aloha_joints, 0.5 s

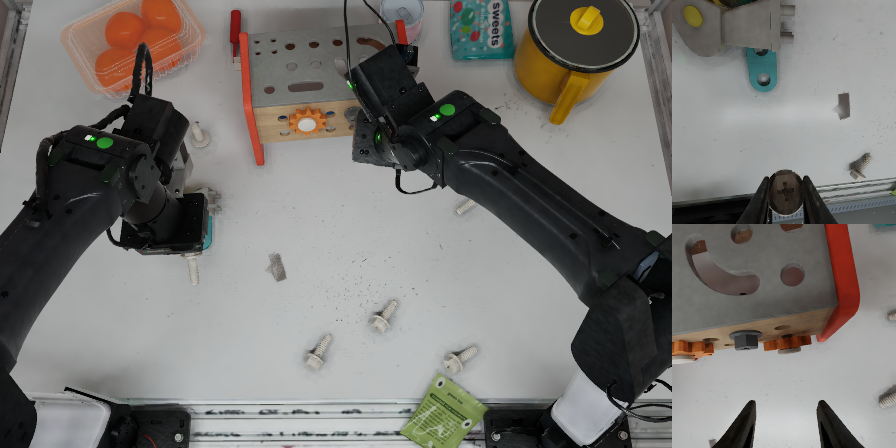R joints 37 107 91 -47 12 38, 388 -62 152, 46 10 -88, -5 -99 -14, 43. L joints -17 88 68 -70 9 -19, 245 201 125, -6 -14 -99, 3 -99 14, 22. Camera 12 10 876, 33 -1 -94, 0 -100 1
[-0.297, 1.534, 1.188, -1.220, 0.150, -0.324, 0.24, 0.642, 1.862, 1.583, -0.825, 0.215, 0.668, 0.46]

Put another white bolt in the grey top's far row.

[-0.378, 1.617, 1.489, -1.071, 0.097, -0.175, 0.00, 0.399, 2.044, 1.861, -1.378, -0.135, 0.853, 0.48]
